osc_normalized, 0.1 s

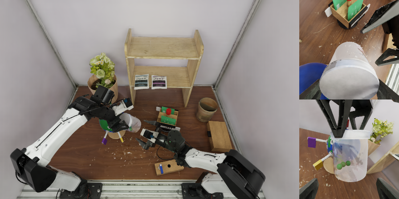R 244 -2 187, 50 86 -10, 80 -41 44, 93. L 271 90 239, 20 -52 -83, -89 -44 6, 86. Camera -125 -42 883, 64 0 -77, 0 -100 0

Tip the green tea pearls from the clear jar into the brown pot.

[0.000, 0.000, 0.000, 0.000, 0.000, 0.000, -0.98, -0.001, 0.002, -0.001, 0.000, 0.000, 0.000, -0.50]
